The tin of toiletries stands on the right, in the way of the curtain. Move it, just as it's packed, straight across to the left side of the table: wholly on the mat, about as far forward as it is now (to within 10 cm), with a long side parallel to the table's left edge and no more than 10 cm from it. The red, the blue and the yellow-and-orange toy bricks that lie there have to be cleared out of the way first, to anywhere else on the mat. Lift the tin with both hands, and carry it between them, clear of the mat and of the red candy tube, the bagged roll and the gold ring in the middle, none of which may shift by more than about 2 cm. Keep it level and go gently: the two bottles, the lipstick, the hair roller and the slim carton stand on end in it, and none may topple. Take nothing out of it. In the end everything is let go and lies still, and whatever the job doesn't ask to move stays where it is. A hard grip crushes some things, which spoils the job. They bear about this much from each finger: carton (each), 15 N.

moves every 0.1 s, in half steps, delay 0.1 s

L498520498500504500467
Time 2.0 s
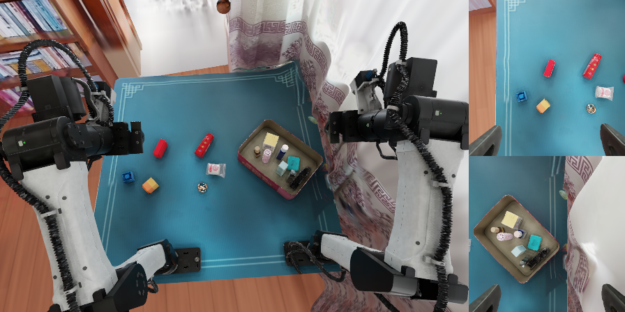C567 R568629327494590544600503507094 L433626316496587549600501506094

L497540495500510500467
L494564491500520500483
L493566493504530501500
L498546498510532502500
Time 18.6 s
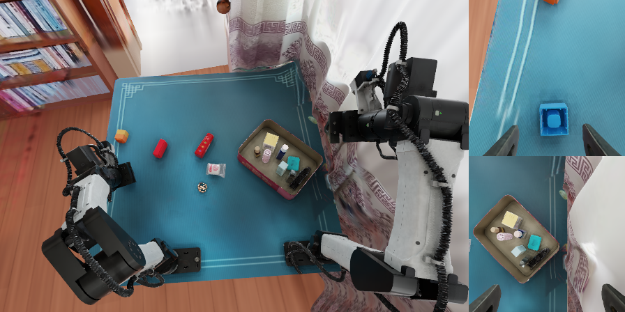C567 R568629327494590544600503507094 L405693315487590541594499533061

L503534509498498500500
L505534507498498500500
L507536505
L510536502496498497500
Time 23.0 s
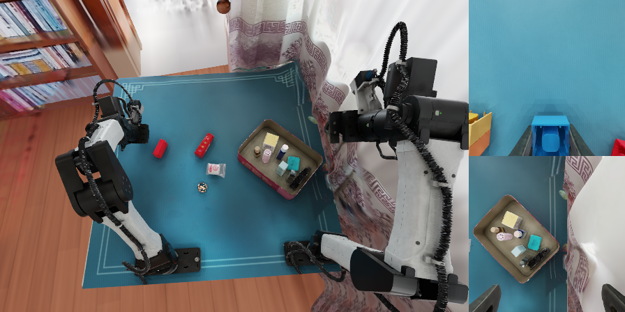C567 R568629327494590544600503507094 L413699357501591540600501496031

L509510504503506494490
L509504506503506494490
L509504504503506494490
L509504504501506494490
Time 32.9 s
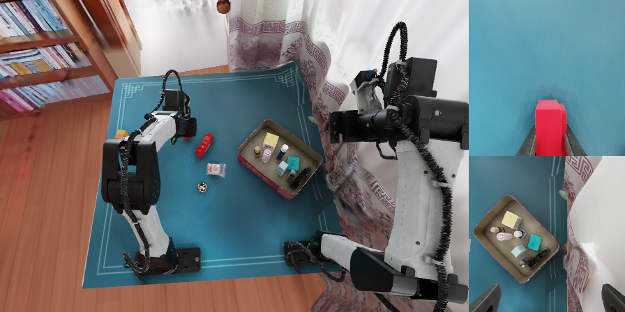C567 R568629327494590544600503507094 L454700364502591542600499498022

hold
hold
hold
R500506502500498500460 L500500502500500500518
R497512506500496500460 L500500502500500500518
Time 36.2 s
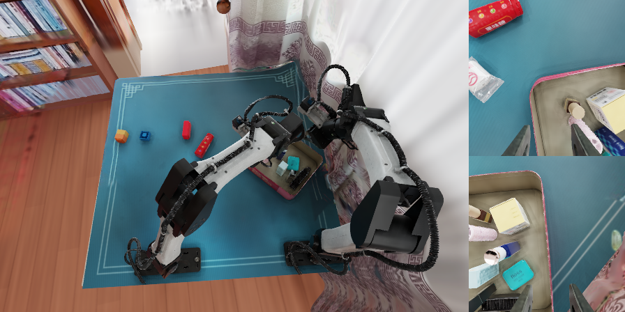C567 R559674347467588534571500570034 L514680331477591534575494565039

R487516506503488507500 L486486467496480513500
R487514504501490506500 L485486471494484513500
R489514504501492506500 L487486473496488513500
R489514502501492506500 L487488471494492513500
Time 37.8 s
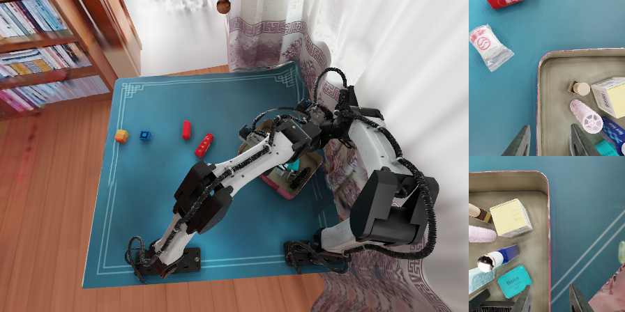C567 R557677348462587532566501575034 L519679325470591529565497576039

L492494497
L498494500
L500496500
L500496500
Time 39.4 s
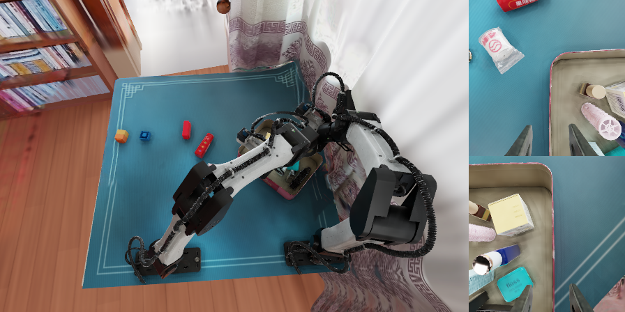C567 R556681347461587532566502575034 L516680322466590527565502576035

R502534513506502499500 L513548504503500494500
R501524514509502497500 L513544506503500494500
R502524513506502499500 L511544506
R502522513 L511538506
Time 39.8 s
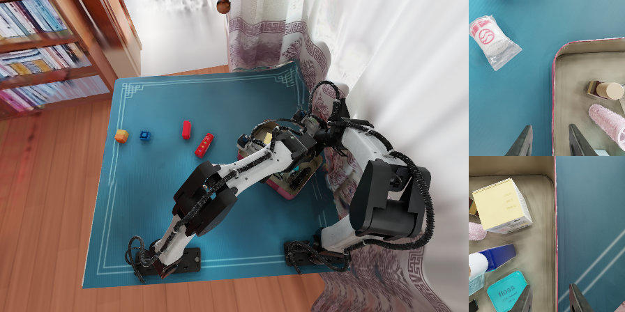C567 R556689346461587531566502575034 L516688321466590527566502575035

R502520511 L511536506
R501516508 L508538503
R501516506 L506540503
R501516506 L506540501
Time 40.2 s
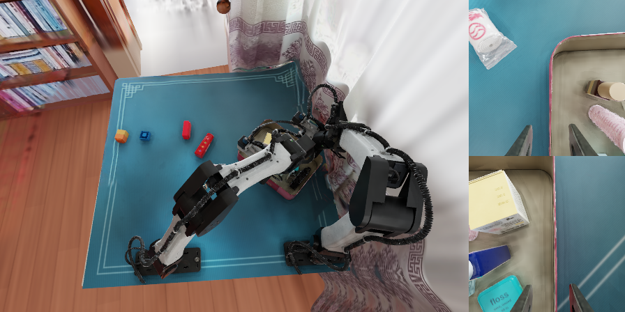C567 R556693347461586532566502575034 L517690321468590528566500575035

R501514506 L508536503
R501510506 L506532503
R501504506 L504530501
R499500504 L502530500
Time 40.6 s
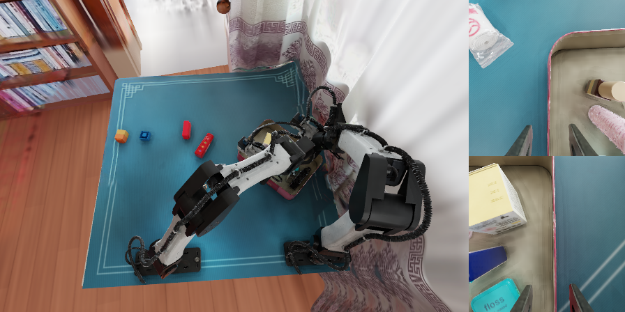C567 R556695347461586532566501575034 L517691321469590529566499575035

L502530500
L502528500
L502528500
L500524498
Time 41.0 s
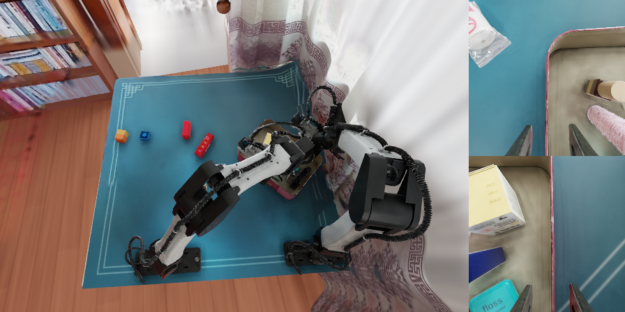C567 R556695348461586533566501575034 L518692322469590529566498575035

L498518498
L498508498
hold
hold
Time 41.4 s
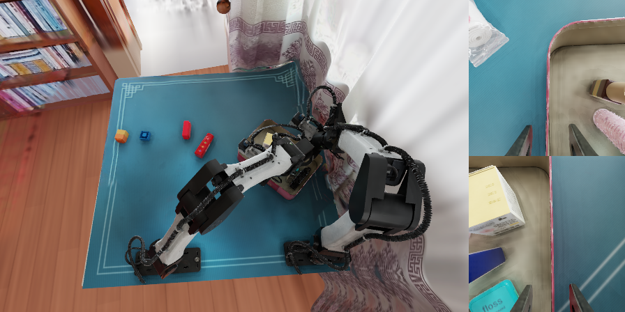C567 R556695348461586533566501575034 L517695322467590528566500575035

hold
R502502500500500498465 L500498500500500500465
R502500500500500498465 L500498498500500500465
R502500500500500498486 L500498498500500500487
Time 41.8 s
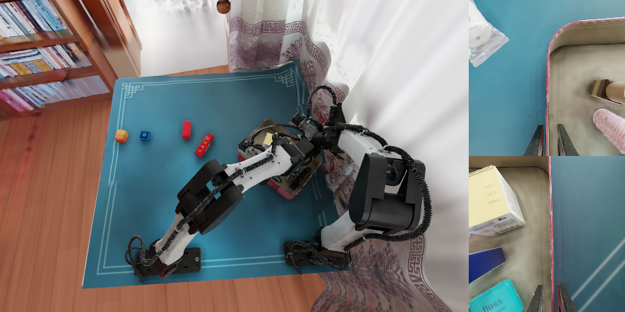C567 R556695348461586533566501575008 L517695322468590528566500575008

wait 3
R502494500 L500492500
R502488500 L500488500
R500474500 L498472500
R500458500 L498456500
R494436499 L492434499
R489414502 L486414499
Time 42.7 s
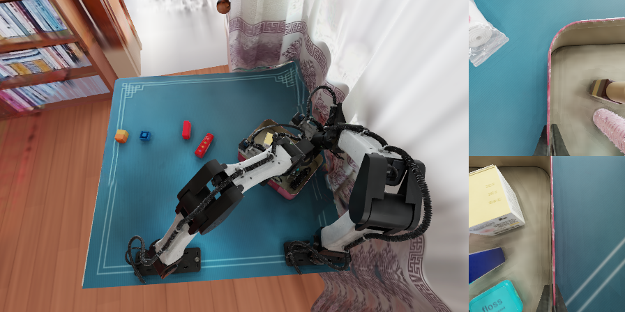C567 R556694348462586533566501575002 L517694321468590528566500575002

R479398502 L476400500
R469386503 L464390500
R459392501 L456396498
R458404498 L454406498
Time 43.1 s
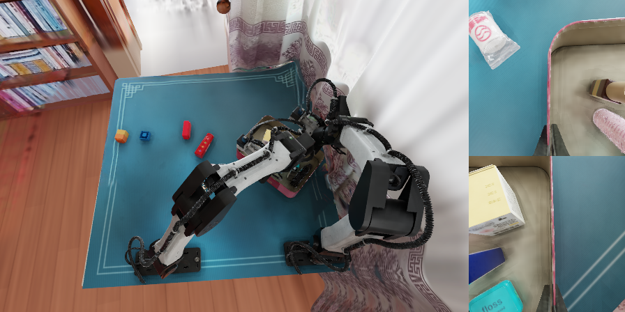C567 R555688348462587532566501575002 L516688321468591527565500576002

R468424496 L462424499
R478438498 L471438501
R488446500504504501498 L481450503504504499498
R492450501504504499498 L487456504504504499499
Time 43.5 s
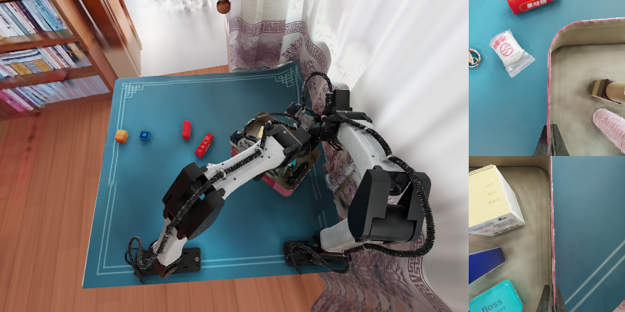C567 R550681347461587531565503576002 L511681320467591526564502576002

R493450503506504499498 L489458504504504499498
R493450503506504499498 L489458504504504499498
R493452503506504499498 L489458504506504499498
R495452505508504499498 L491460503506504499499
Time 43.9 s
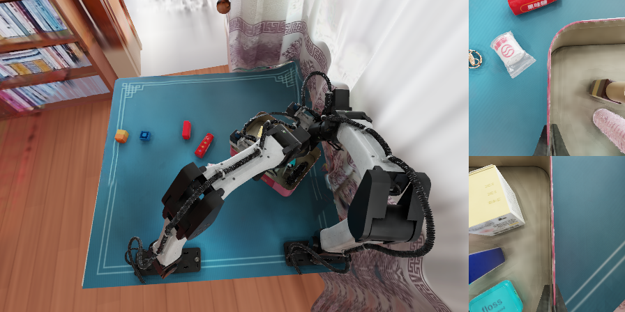C567 R550681347461587530566503575002 L511680320467591525565502576002

R497460504506504499498 L493466505506502499498
R499476504 L495480505
R501490504 L499492506
R501498504
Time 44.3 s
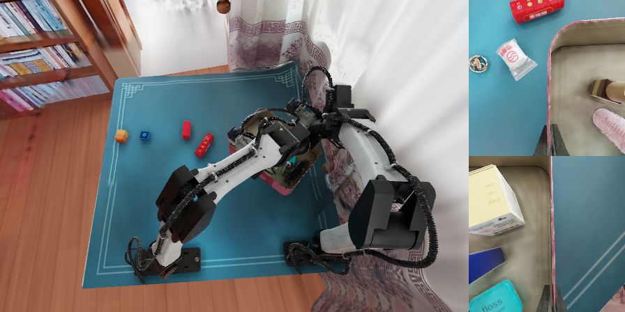C567 R549675347463587532566501575002 L510675320468591528566500575002

R501500504
R501500504
R501500504
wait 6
R488504498 L488504500
R476502496 L476504498500502500498
R455502488500508500498 L448504495500508500498
R435504478500514500498 L424506492500514500498
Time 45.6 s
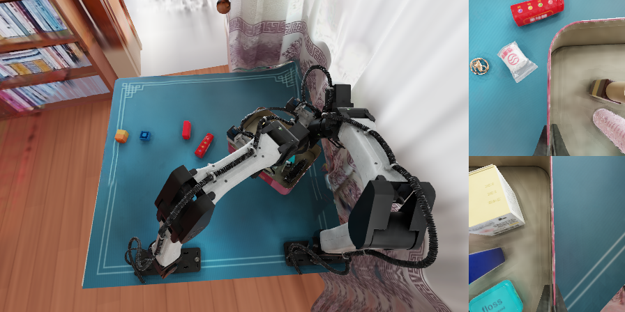C567 R547675347462587532566501575002 L508675321468590528566500575002

R428504469502520500498 L414506495500520500498
R432502470502526500498 L414506501500524498498
R438502475504526499498 L419508508503526496498
R437502477505528497498 L421510512503528496498
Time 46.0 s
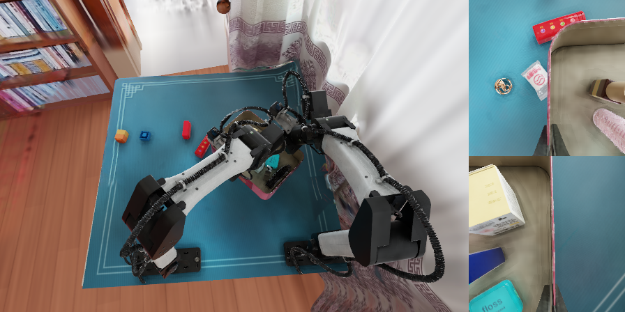C567 R534675342463587533571503570002 L493674318469591528571502571002

R437504477505528497498 L420510514505528497498
R439502475505528495498 L422512514505528495498
R462504483505524495498 L451514514505524495498
R465506481505524495498 L453514514503524494498
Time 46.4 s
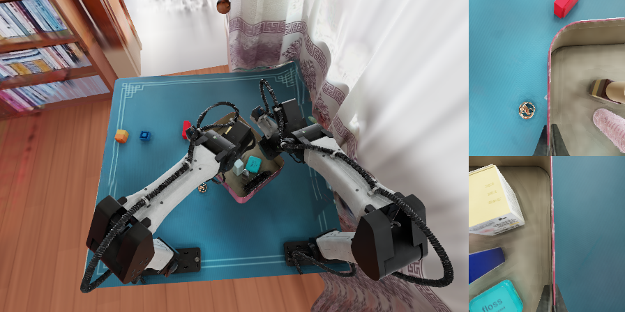C567 R520674337466587536578504563002 L477673318471590531577503564002

R459508478505526495498 L449516515503526494498
R448508474505528495498 L432518514503528492498
R460506483505522495498 L451514512505522495498
R460506487507522493498 L452516516505524493498
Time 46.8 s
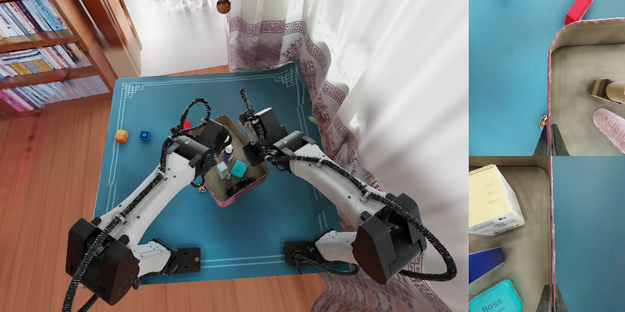C567 R510674332470587539584504554002 L466673317474591533583504555002

R451506487507520493498 L447518521505524493498
R437506487508524491498 L430518518506526491498
R454502496508516491498 L450514517506518491498
R458500497508518489498 L454514520506520491498
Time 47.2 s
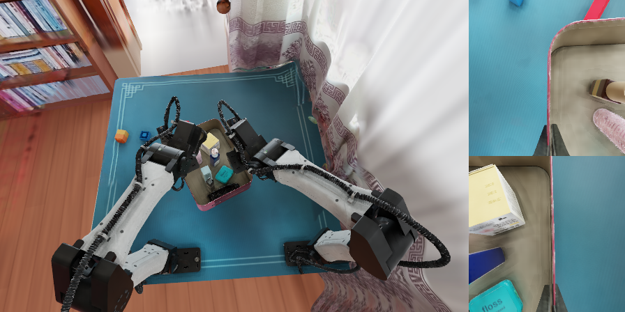C567 R500675328473587540588506546002 L454673317476591534588505547002

R459500493508520487498 L455518524506522489498
R443502488508524487498 L438520519506526487498
R459500493510518490498 L456516517508520489498
R461498493512520488498 L460514521508522489498
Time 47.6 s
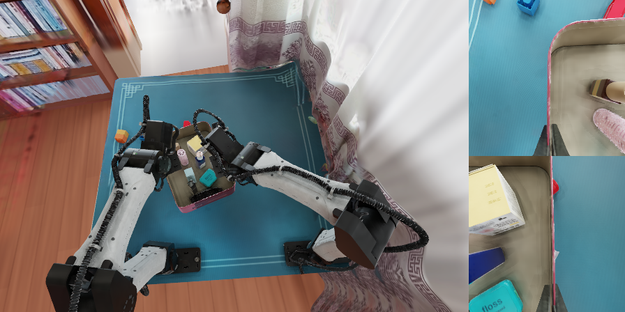C567 R489675324477588541592506539002 L443673317479592534591506540002

R461498493512522488498 L459514527510524488498
R441498491513524486498 L440516526510526488498
R458500497512520488498 L459514525510522488498
R462500495513522486498 L461514527512524488499
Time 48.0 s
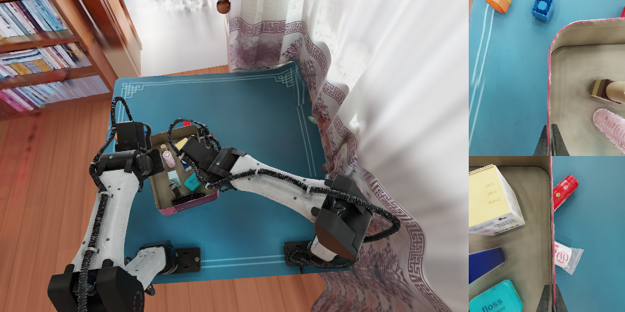C567 R480675320480589541594506532002 L433673316482592534594506534002

R460500495515524486498 L460514531512528488499
R440500493514526488498 L443514532512530488498
R457500500514524490498 L459508535514526490498
R457500502516524491498 L460506540516528491499
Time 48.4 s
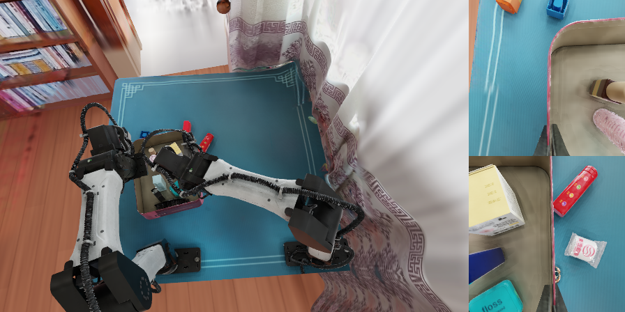C567 R470676315485590541597504526002 L423675315487593534596504527002

R451500503518526491498 L454504541518528491499
R433506502518526491498 L440506540518528491498
R450508507518522493498 L456506539518524493498
R456516508518520493498 L461514538518522493498
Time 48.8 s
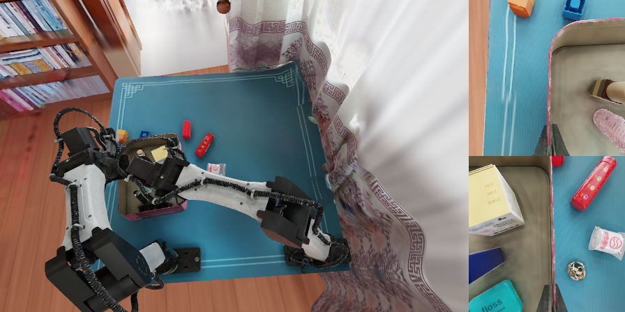C567 R457677311491591541599502516002 L411676315490594534598504518002

R455524510519518493498 L457524533518520491498
R441530510519516493498 L447528533518520491498
R439544511519512493498 L442540528518516493498
R450546515519510493498 L454544528518514491498
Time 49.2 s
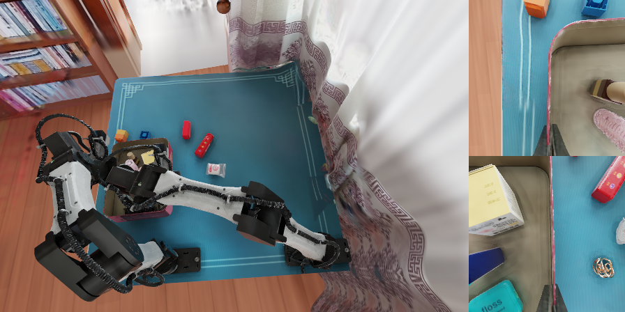C567 R447681308493591542599502510002 L401680315492594534599504512002

R470538519520508491498 L472538530518512489498
R486538522520506491498 L486538530518510489498
R495536526520506489498 L497536530518508489498
R499538526520504489498 L501538529518506489498
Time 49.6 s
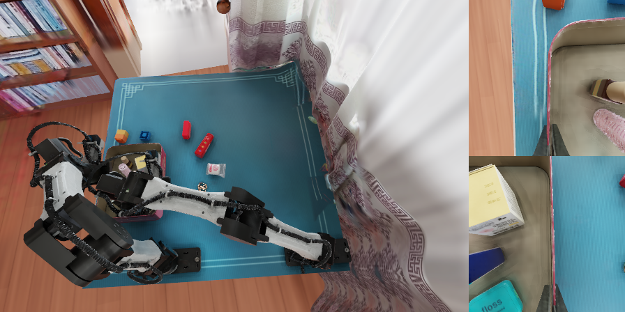C567 R440686307494591542600503508002 L394686315493594534599504509002

R499538528520502489498 L501536527518504491498
R505536527518502489498 L506538523518504489498
R508536526518500489498 L508536522518502491498
R508538526518500491498 L508538522518502491498
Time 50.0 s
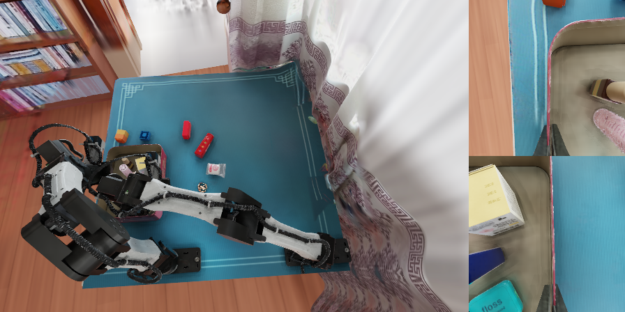C567 R439690307495591542600503506002 L393689316494594534600503508002

R506534525518500491498 L508532522518502491498
R508532526518500491498 L510532522516504491498
R508532524518500491498 L510530522516504491498
R508534524518500491498 L510532522516502491498
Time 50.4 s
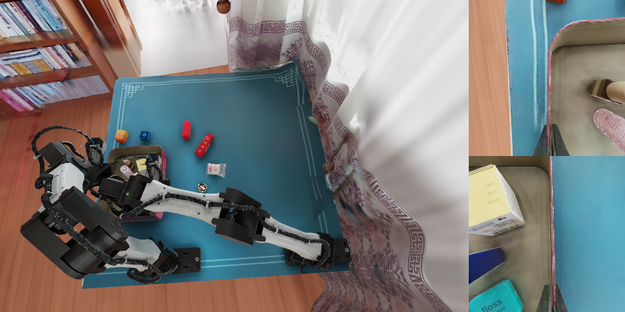C567 R439692307495590543600503506002 L393692316494593535600503508002

R510532522516500491498 L513532519516502491498
R513528521514500488498 L514532515512502490498
R511526518512500490498 L514530513512502490498
R511526516512498490498 L514530511510502490498
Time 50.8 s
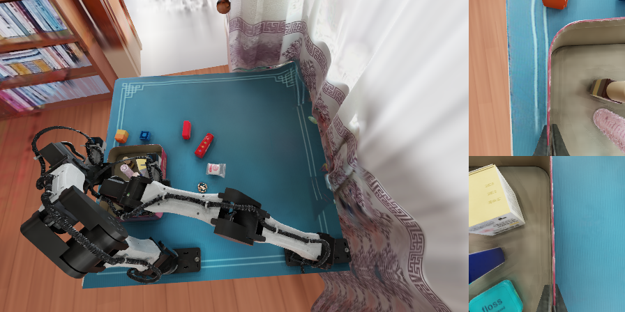C567 R439693308495589545600503506002 L393692317494593537600503507002

R511526516512498490498 L514530511510502490498
R512524514512498490498 L514530511510502490498
R512520510508498489498 L515524507508500489498
R507514505503498492498 L512518502503500492498
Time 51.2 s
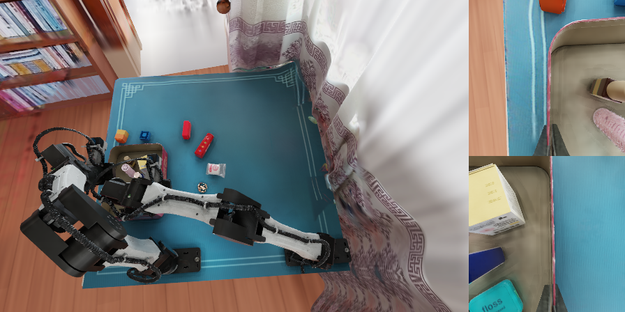C567 R439694309496587549600501506002 L393694318496591541600501507002

R504512501 L508512501
R502510498 L506508499
R502508498 L505506497
R502508498 L505506497
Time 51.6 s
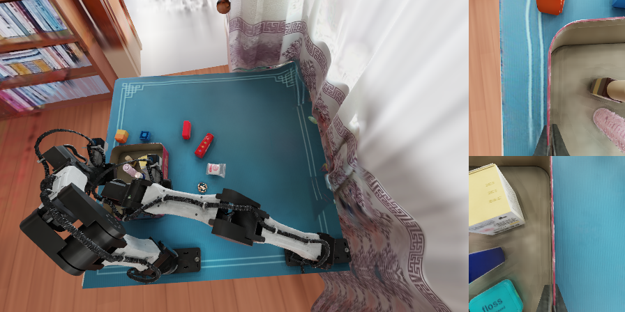C567 R440695309497586550600500506002 L394695319497591542600500507002

R502508498 L505506497
R502508498 L505506497
R502508498 L505506497
R502508498 L505506497
R502508498 L503506494
R502508498 L503506494
R502508498 L503506496
R502506498 L505506497
R502506498498498498538 L505506497498500498539
R502506498498498498538 L503506494498500498539
R502502498498498498525 L500498500500500500524
R500486498 L492474513507502505500
R498458500499500508500 L489448516509502508500
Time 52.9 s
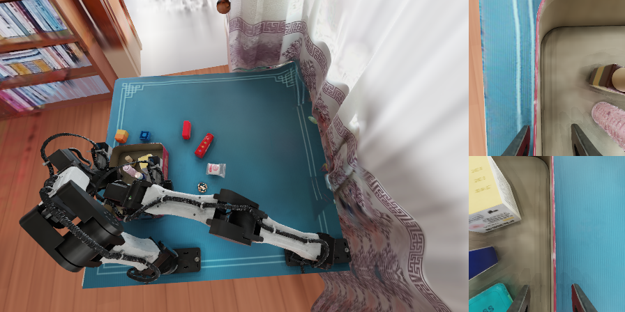C567 R440698309499587550600497507039 L396699316501593538600496508039

R498438500500500512500 L487428516509502508500
R498402500498500520500 L485392518511502508500
R496366501499500528500 L482360521512502510500
R489334502502500535500 L484352520512502510500
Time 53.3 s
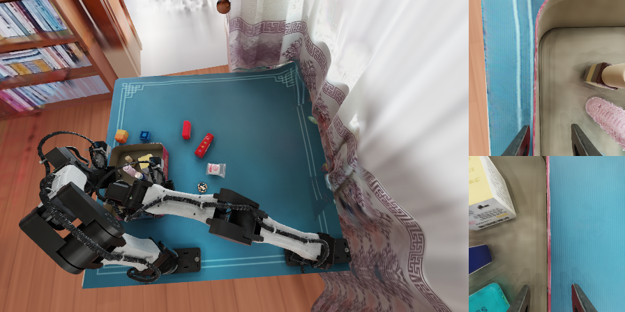C567 R441698309499588548600497507039 L396694316502593537600495508039

R487348502502502533500 L492390513509502508500
R492360501503500529500 L499406504506502503500
R496398497500500520500 L504434501
R498416498501500516500 L499442504508502503500
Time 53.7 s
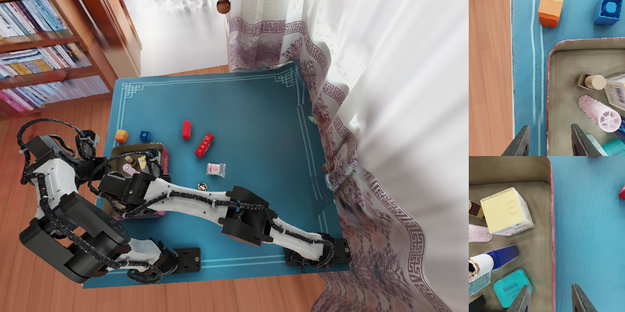C567 R440685309490587548600507506039 L394681317500592538600497508039

R496418499501500516500 L496450509509502506500
R496418499503500517500 L494454511511502508500
R496416499503500517500 L492452513513502508500
R496416501503500517500 L489452514512502510500
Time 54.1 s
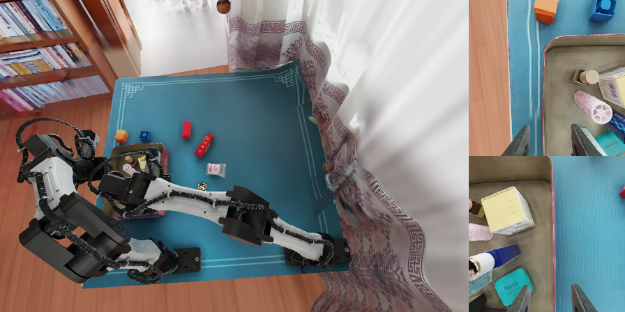C567 R439685309490587547599508507039 L395680317502593537600495508039

R498422502503500515500 L491456515513502508500
R500440500502502511500 L494468511509502506500
R504468499 L499486508
R506498499 L501500504
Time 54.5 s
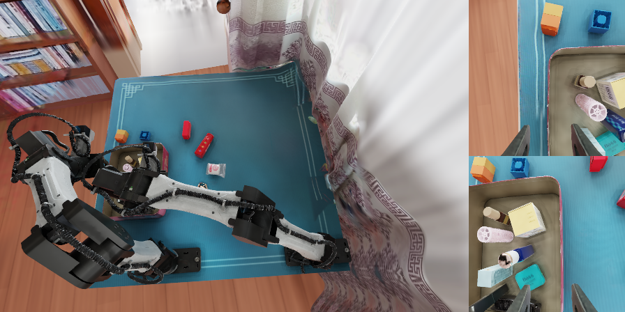C567 R438675310483586549599516507039 L394675318498591541600499508039

R509516497 L504502503
R504516499 L504502503
R502516500
R500514500
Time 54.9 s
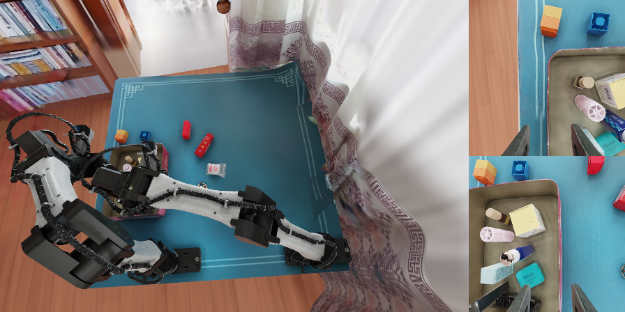C567 R439673309483586549599516507039 L394674318498591541600499508039

R500514500
R500514500
R500514500
R500514500
R500512500
R500512500
R500512500
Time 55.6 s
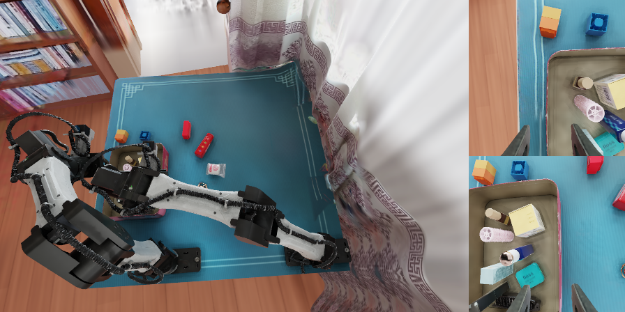C567 R439673309483586549599516506039 L394674318498591542600498507039

R500512500
R500512500
R500512500
R500512500
R500508500
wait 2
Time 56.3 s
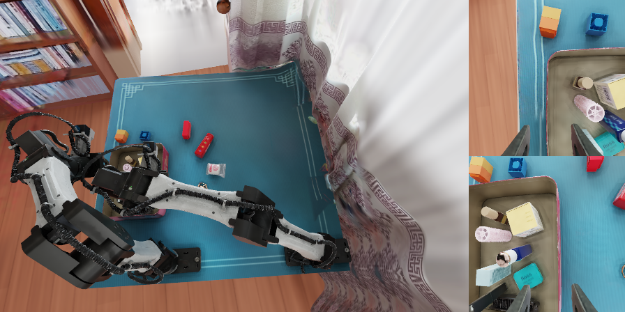C567 R439675309484586549599515506039 L394674318498591542600498507039

hold
hold
hold
hold
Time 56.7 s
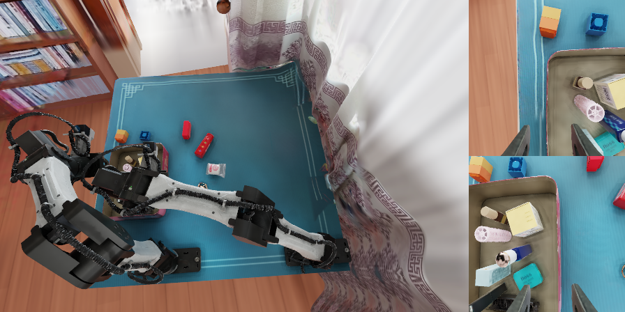C567 R439675309484586549599515506039 L394674318498591542600498507039

done
